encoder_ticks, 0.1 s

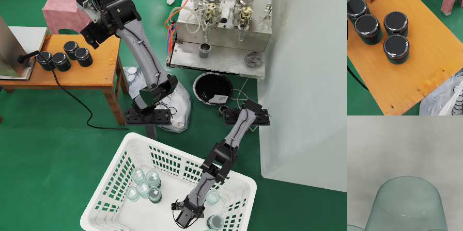R joints 146 172 114 -39 -6 53, -368 -6 57, 4 -17 -99, 100 3 3, 60. L joints 38 61 104 -89 -9 -10, 140 376 705, 42 55 -72, 79 -61 0, 92. Camera -492 109 1302, 46 0 -89, 0 -100 0
3704,4002,3347,1607,1975,2651,60,2476,2744,3232,1031,1943,1931,92

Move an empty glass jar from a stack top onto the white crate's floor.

3698,4005,3366,1604,1961,2660,55,2476,2744,3232,1031,1943,1931,92
